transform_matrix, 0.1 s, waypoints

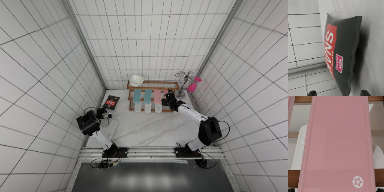R 414 -176 173, 71 -5 -70, -7 -100 -1, 86. L 391 476 61, 91 -22 -35, -35 7 -94, 46. Camera -127 61 889, 65 0 -76, 0 -100 0
right matrix: 0.696 -0.072 0.714 0.414 -0.056 -0.997 -0.047 -0.176 0.715 -0.007 -0.699 0.173; gripper: 0.086
left matrix: -0.232 -0.347 0.909 0.391 -0.973 0.074 -0.220 0.476 0.009 -0.935 -0.354 0.061; gripper: 0.046

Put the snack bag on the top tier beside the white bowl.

right matrix: 0.692 -0.062 0.719 0.363 -0.055 -0.998 -0.034 -0.176 0.720 -0.016 -0.694 0.195; gripper: 0.087
left matrix: -0.231 -0.343 0.910 0.391 -0.973 0.078 -0.217 0.477 0.004 -0.936 -0.352 0.061
